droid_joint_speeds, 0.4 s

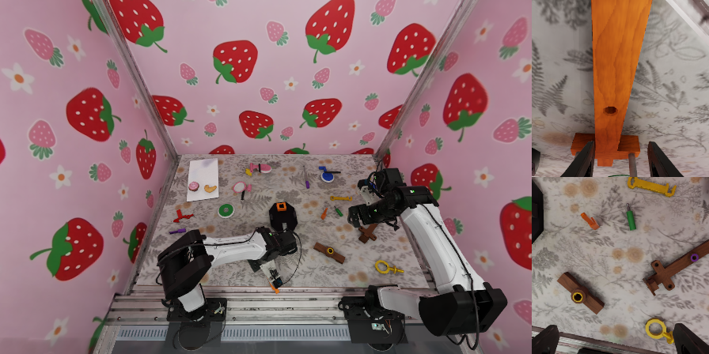R joints 4 71 73 -75 -4 -6, 247 -279 204, 28 9 -96, 19 -98 -4, 96. L joints -62 96 58 -56 -15 84, 163 92 43, 21 17 -96, -55 83 2, 47. Camera -118 62 886, 63 0 -78, -1 -100 -1

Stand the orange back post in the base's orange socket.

[0.00, 0.00, 0.00, 0.00, 0.00, 0.00, 0.00, -0.08, 0.01, 0.00, 0.03, -0.03, 0.11, 0.52]
